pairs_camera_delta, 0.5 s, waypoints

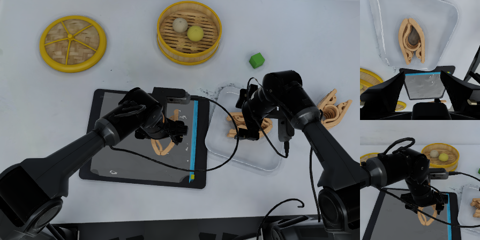R 163 4 844, -26 34 90, -10 92 -38, 84. L -43 40 830, 14 30 94, -98 -8 17, 68. Camera 901, 5 -35 -94

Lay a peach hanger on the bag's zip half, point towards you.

R: position x=+19 y=-9 z=+31 rotation rx=+0.8 ry=+9.0 rz=-7.3 grip=+1 | L: position x=+11 y=+26 z=+37 rotation rx=-2.8 ry=-11.7 rz=-2.7 grip=-11
